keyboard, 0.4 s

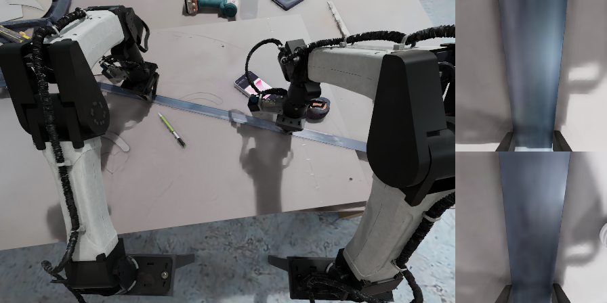R 157 550 316, 0 100 0, 26 0 96, 30. L -247 550 429, 0 100 0, 27 0 96, 30. Camera 564, -1 92 40, 100 2 0

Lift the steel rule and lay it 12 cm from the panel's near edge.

R> r41 w2 q1 x30 L> a2 r40 s7 q1 x30
